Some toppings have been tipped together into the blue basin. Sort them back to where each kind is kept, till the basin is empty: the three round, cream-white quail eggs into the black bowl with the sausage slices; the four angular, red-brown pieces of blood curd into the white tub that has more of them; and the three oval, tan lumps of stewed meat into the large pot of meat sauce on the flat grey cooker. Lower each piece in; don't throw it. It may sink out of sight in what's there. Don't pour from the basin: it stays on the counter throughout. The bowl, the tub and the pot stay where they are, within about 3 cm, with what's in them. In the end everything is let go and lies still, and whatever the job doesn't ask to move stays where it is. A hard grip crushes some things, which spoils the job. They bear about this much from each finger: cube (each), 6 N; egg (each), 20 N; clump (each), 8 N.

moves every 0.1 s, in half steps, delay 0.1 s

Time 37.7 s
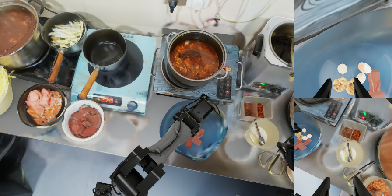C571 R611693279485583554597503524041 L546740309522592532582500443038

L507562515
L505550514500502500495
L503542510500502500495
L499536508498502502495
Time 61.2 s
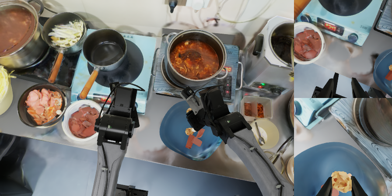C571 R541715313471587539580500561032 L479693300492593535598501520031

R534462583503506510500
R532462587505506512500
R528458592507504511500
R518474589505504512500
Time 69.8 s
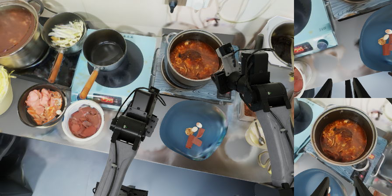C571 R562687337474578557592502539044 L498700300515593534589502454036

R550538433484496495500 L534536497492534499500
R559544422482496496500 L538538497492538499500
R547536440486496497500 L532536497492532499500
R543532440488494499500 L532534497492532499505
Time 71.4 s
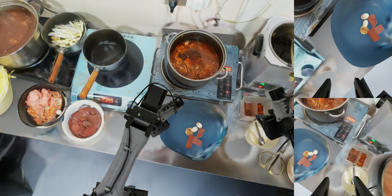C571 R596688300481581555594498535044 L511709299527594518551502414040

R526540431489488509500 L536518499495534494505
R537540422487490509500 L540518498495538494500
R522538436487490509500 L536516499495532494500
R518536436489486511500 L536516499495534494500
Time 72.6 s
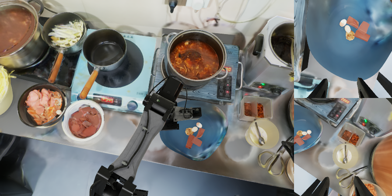C571 R613690280482582554592495538044 L525715301532595503499504400050

R485526491493496515500 L546536478488562499500
R490520495495498510500 L542538474486560499500
R496514498497500506500 L538540471484560501500
R500508502 L533542469484560501500
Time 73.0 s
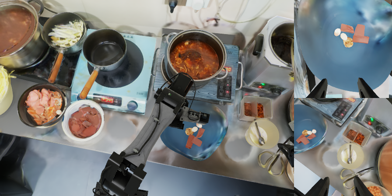C571 R611692279476582552591501540044 L532719302532595497471506404052

R502504502 L531544467482544502500
R502504502 L527546465482528502500
L523544466482516502500
L522540472482510502500
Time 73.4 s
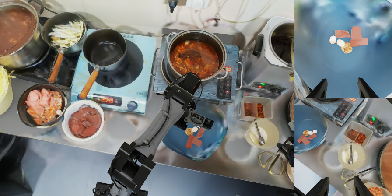C571 R610693279475582551591502540044 L537723302529595490453505412052

L520540476484506501500
L518540480484504499500
L516538480486502499500
L516538480484502499500
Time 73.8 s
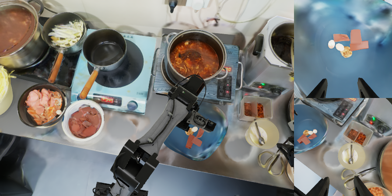C571 R610693279475582551591503540044 L539726301528595489450505413052

L516542476484502501500
L512544475482500502500
L508538475482500502500
L502534476482498504500
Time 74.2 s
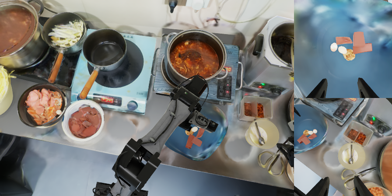C571 R610693279475582551591503540044 L541727302529595490449507414052

L500534474480498504500
L498534474480498504500
L498534474480498504500
L498530474482500504500
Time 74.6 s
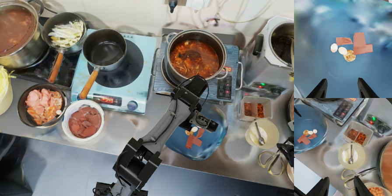C571 R610693279475582551591503540044 L542728301529595489449505414052

L498518480488500503500
L499506486492500501500
L497500490
L495500494
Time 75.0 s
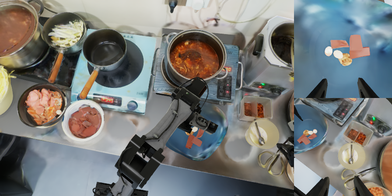C571 R610693279475582551591503540044 L542731299529594484450501414052

L493500495
L494500497
L494500497
L494500499
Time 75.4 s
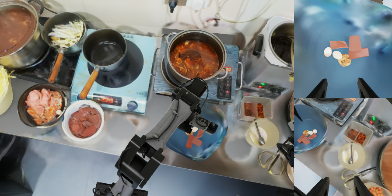C571 R610693279475582551591503540044 L542731299529594483450500414052

hold
hold
hold
hold
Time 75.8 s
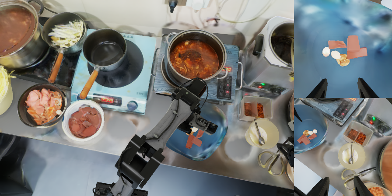C571 R610693279475582551592503540044 L542731298528594482450499414052

L504526500
L508550495
L512570497502500500496
L521574506508500497500
L527564514511500493500
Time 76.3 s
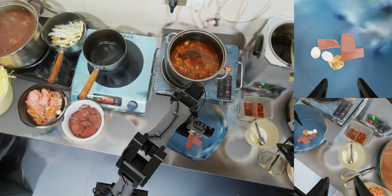C571 R610693279475583551592503540044 L540739295525594478450493414050

L530554517513500491500
L528540522513500491500
L526534522513500493500
L524520520511500493495
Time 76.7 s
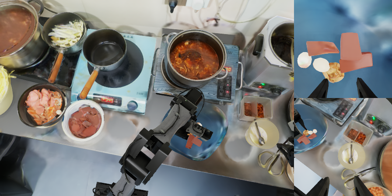C571 R610693279475583551592503540044 L541747294526594478450494414048

L522512516509500493495
L517506514510500495495
L515504513508500495495
L515504511508502497495
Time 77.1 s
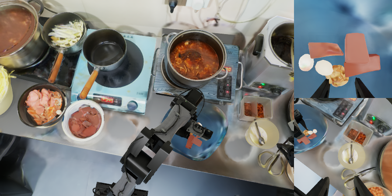C571 R610693279475583551592503540044 L542749295527594480450496413042

L515504509508502497495
L513502509506500497495
L507502507504500498495
L501502506504500500495
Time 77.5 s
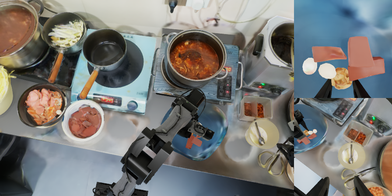C571 R610693279475583551592503540044 L544749296528594482449498414035

L498502504502500500495
L498500504502500502495
L498500502502500502495
hold
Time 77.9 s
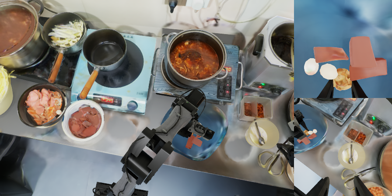C571 R610693279475583551592503540044 L544750296529594482449499414029

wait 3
L496482502
L494462503
L492432505
L490404505
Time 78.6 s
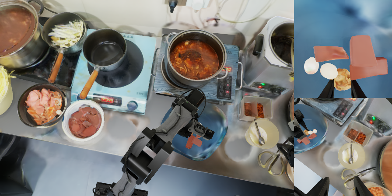C571 R610693279475583551592503540044 L544749297528595483450499414028

L489378507
L484362501
L482386496
L479420492
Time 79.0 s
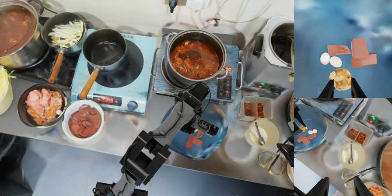C571 R610693279475583551592503540044 L545737298528595483450499414028

L477452490
L479464494
L484464499
L486462501
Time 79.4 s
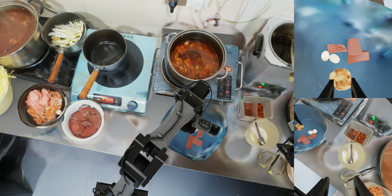C571 R610693279475583551592503540044 L544734297526595482450497414028

L490464503
L496468502504500496500
L500482500
L500496500
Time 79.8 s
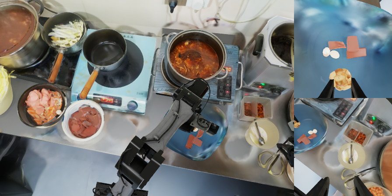C571 R610693279475583551592503540044 L542729298527595483450499414028

L502504500
L502504500
L502504500
L502504502
L502504500
L502504500
L502504500
L502504500
L502504500
L502480524495486492500
L502454546493472487500
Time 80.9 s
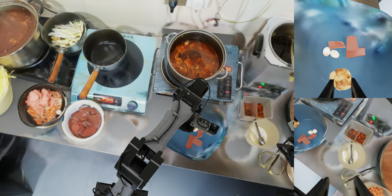C571 R610693279475583551592503540044 L542728298528595483450499414028

L504432564490460481500
L504432562486454479500
L503442552480452482500
L504448550476452480500
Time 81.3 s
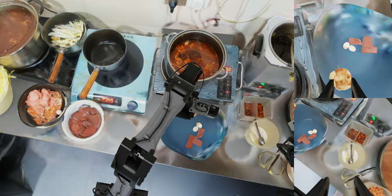C571 R610693279475583551592503540044 L542715310541591493467507406028

L507448556478452480500
L507448560480452478500
L510454567482450478500
L513460575484450475500
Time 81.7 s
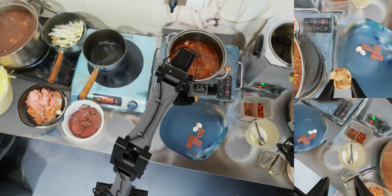C571 R610693279475583551592503540044 L541704321552586501491506401028

L515472581486452475500
L516482589490454475500
L519492573492464481500
L522496584498464478500
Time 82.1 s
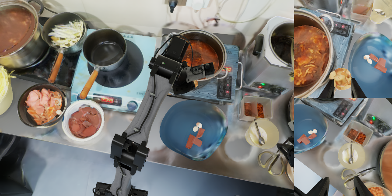C571 R610693279475583551592503540044 L541698331558581509515501401028

L525496596504462478500
L524496590506468479500
L523502600508466481500
L524506610509462485500
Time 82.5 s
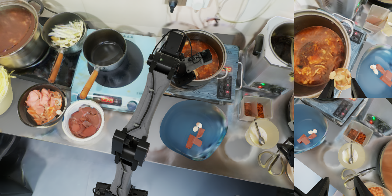C571 R610693279475583551592503540044 L542697340561577518531498405028

L521508604511464487500
L522520608509460493500
L522530610510456495500
L524528606510458497500
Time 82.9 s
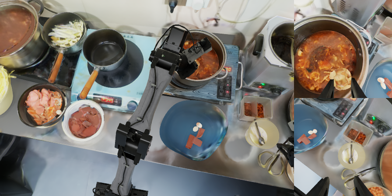C571 R610693279475583551592503540044 L544699351561574528545496411028

L531542598510456499500
L539550593510454499500
L545546580512458499500
L557552571514462499500
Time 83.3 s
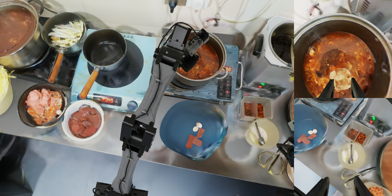C571 R610693279475583551592503540044 L546705362553575538562496422028

L556550561514466497500
L551546558516468497500
L543542552514472497500
L536546545512478497500
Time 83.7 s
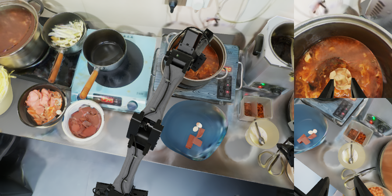C571 R610693279475583551592503540044 L552712367548575545572497430028

L534546539512484499500
L533542535512490499500
L533540529512492499500
L533542527510494499500
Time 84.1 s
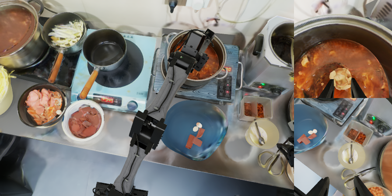C571 R610693279475583551592503540044 L555715369545575549575497434028

L532540525510494499500
L532540525508494499500
L532540523508496499500
L530530523510496499500
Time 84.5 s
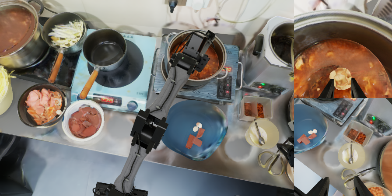C571 R610693279475583551592503540044 L556719370545575548576497435028

L528518524512496499500
L528508524514496497500
L526506524514496497500
L526506524514496497500
